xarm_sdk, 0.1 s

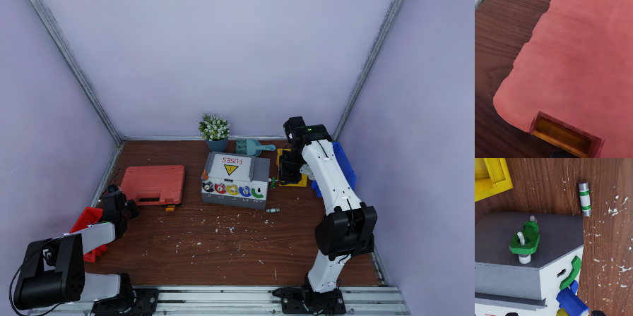R 343 -222 224, 16 14 -98, -98 15 -13, 46. L 321 394 43, 67 31 -67, 44 -90 2, 0. Camera -117 -69 877, 64 1 -77, 0 -100 -1
right.set_servo_cartesian([343.1, -222.4, 224.2, -172.2, 9.4, -97.4])
right.set_gripper_position(426)
left.set_servo_cartesian([320.9, 394.5, 43.5, 178.4, -47.6, 27.2])
left.set_gripper_position(0)

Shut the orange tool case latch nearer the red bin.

right.set_servo_cartesian([343.1, -222.4, 224.4, -172.1, 9.4, -97.4])
right.set_gripper_position(433)
left.set_servo_cartesian([334.4, 394.0, 55.2, 175.9, -49.6, 29.2])
